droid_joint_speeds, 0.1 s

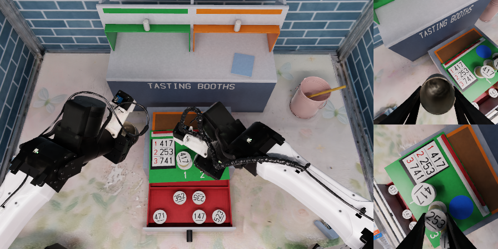R joints 42 91 78 -53 -8 -19, 258 -35 165, 19 37 -91, 89 -46 0, 36. L joints -25 70 67 -47 2 6, 300 154 231, 56 -31 -77, -53 -85 -4, 55. Camera 2 -4 867, 45 1 -89, 1 -100 -1

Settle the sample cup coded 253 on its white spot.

[0.00, -0.01, -0.01, 0.01, 0.00, -0.01, 0.67, 0.00, 0.00, 0.00, 0.00, 0.00, 0.00, 0.47]
